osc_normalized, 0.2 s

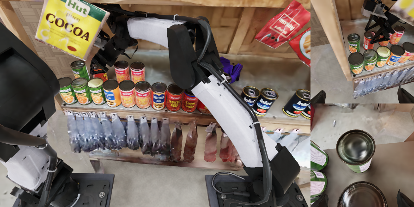R 438 243 86, 8 72 -69, 99 -13 -3, 83. L 203 355 222, 84 -26 -48, -29 -96 1, 86. Camera -129 12 494, 67 1 -74, 2 -100 0

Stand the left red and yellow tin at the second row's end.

[-0.014, -0.027, 0.105, -0.001, 0.007, -0.001, -0.81, 0.000, 0.000, 0.000, 0.000, 0.000, 0.000, -0.87]
